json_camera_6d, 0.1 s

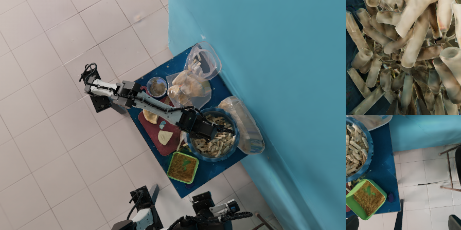R 148 329 1014, 42 -10 90, 42 90 -9, 94. L 136 62 1292, 36 12 93, -8 99 -10, 20. Camera 1366, 0 -12 -99
{"right": {"position": [0.148, 0.329, 1.014], "rotation": [0.808, -0.415, -0.419, 0.416, 0.904, -0.094], "gripper": 0.094}, "left": {"position": [0.136, 0.062, 1.292], "rotation": [0.930, 0.040, -0.366, -0.082, 0.992, -0.100], "gripper": 0.020}}

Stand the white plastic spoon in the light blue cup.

{"right": {"position": [0.148, 0.329, 1.014], "rotation": [0.808, -0.415, -0.419, 0.416, 0.904, -0.094], "gripper": 0.094}, "left": {"position": [0.112, 0.058, 1.238], "rotation": [0.902, -0.204, -0.381, 0.143, 0.973, -0.182], "gripper": 0.020}}
